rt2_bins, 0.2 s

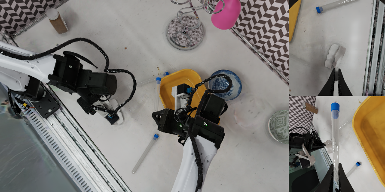R 262 -62 145, -22 67 -70, 52 -53 -67, 12. L 154 81 76, 4 -35 -94, -100 -3 -3, 8. Camera 148 -133 900, 16 19 -97, 76 -65 0

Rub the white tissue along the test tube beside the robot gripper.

0 128 128 128 128 128 128 255 151 127 143 117 125 150 247
